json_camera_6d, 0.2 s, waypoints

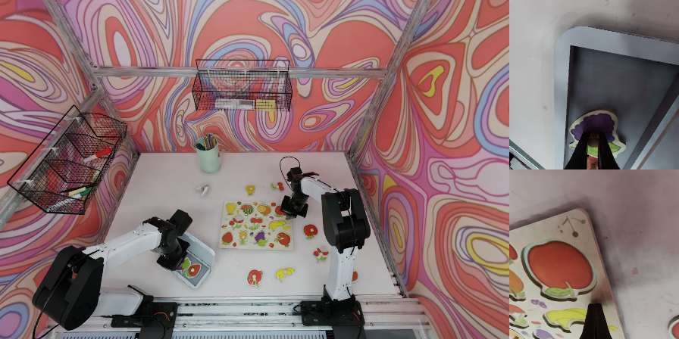R 143 200 974, -20 66 72, 93 36 -8, 0. L -277 344 848, -1 68 73, 42 -66 62, 11. Camera 895, 0 -65 -76
{"right": {"position": [0.143, 0.200, 0.974], "rotation": [0.319, -0.656, 0.684, 0.928, 0.364, -0.083], "gripper": 0.000}, "left": {"position": [-0.277, 0.344, 0.848], "rotation": [-0.905, -0.317, 0.283, 0.425, -0.657, 0.623], "gripper": 0.011}}

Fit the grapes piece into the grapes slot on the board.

{"right": {"position": [0.143, 0.200, 0.974], "rotation": [0.328, -0.657, 0.678, 0.925, 0.370, -0.089], "gripper": 0.000}, "left": {"position": [-0.277, 0.339, 0.846], "rotation": [-0.901, -0.325, 0.286, 0.433, -0.679, 0.593], "gripper": 0.000}}
